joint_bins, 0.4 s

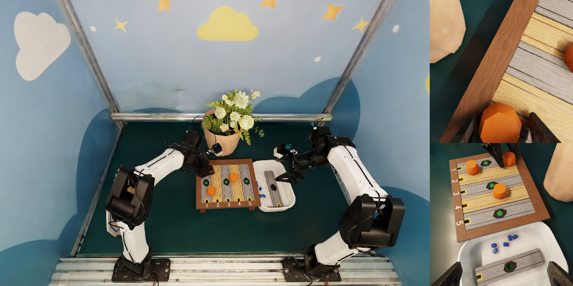R joints -3 91 81 -71 -45 -78, 314 -205 207, 14 69 -71, 98 -20 -1, 91. L joints -24 108 78 -32 21 31, 387 69 99, 26 -50 -82, -88 -48 2, 53. Camera -125 58 890, 64 -1 -77, 0 -100 2

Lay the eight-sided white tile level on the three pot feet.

128 128 128 128 128 128 255 135 97 131 92 123 117 129
